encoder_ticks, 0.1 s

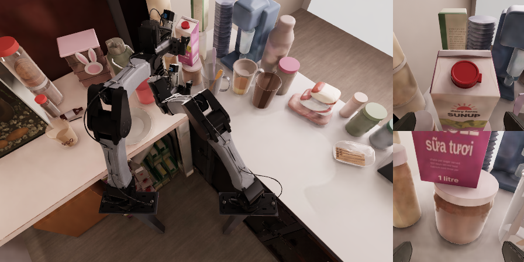R joints 41 138 94 14 60 22, 529 42 83, 89 -37 -25, -36 -93 8, 92. L joints -12 114 95 4 15 3, 582 47 276, 86 -45 -25, -46 -89 1, 91. Camera -190 -46 849, 51 2 -86, 1 -100 -1
2512,3623,3122,2204,2727,2301,92,1906,3341,3131,2090,2216,2083,91

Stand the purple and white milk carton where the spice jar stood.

2485,3685,3231,2187,2770,2319,92,1907,3338,3130,2088,2231,2095,92
